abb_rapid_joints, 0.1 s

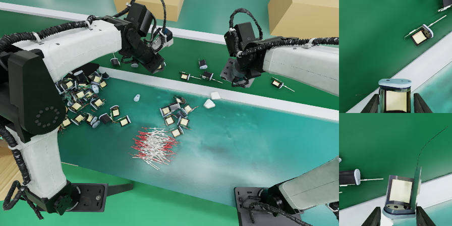R joints 17 106 74 -38 22 43, 415 -249 96, 43 -26 -86, -51 -86 1, 41. L joints -25 127 106 -41 12 21, 475 49 96, 33 -38 -87, -76 -65 0, 41. Camera 55 -5 557, 41 1 -91, 1 -100 -1
T_ROB_R: MoveAbsJ [17.2,105.7,74.4,-37.7,22.1,43.2], vmax, fine, tool0;
T_ROB_R: g_MoveTo 41.4;
T_ROB_L: MoveAbsJ [-25.2,127.5,105.8,-40.8,11.7,21.4], vmax, fine, tool0;
T_ROB_L: g_MoveTo 40.7;

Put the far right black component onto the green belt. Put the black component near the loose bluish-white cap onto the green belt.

T_ROB_R: MoveAbsJ [15.3,115.4,84.9,-38.3,18.6,37.8], vmax, fine, tool0;
T_ROB_R: g_MoveTo 35.9;
T_ROB_L: MoveAbsJ [-23.6,134.0,113.5,-42.5,7.6,14.1], vmax, fine, tool0;
T_ROB_L: g_MoveTo 35.7;
